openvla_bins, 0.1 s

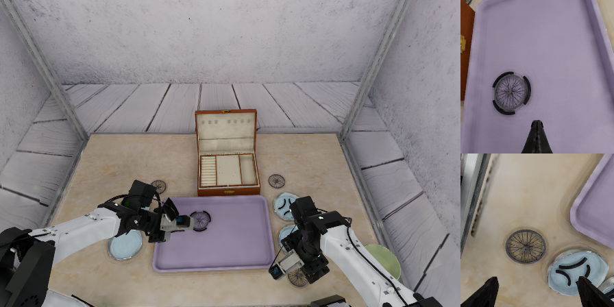R 199 314 780, -4 63 77, -50 -68 54, 84. L -155 238 844, 64 38 67, -4 88 -46, 0. Camera 869, 1 -66 -75

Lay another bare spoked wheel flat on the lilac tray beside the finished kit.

129 130 130 129 128 128 232 128 129 127 132 129 130 0
